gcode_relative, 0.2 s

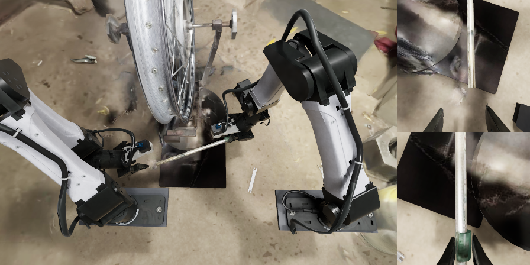R 261 -31 76, -19 45 -87, 94 34 -3, 19. L 165 265 128, 19 -53 -82, -94 -34 0, 46. Camera -14 27 857, 36 7 -93, 2 -100 -6

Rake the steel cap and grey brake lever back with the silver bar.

T1 G91 G1 X-0.4 Y-0.5 Z-0.8 A-0.1 B-0.2 C-0.1 S0.0
T2 G91 G1 X0.0 Y0.0 Z0.0 A0.0 B0.0 C0.0 S46.2
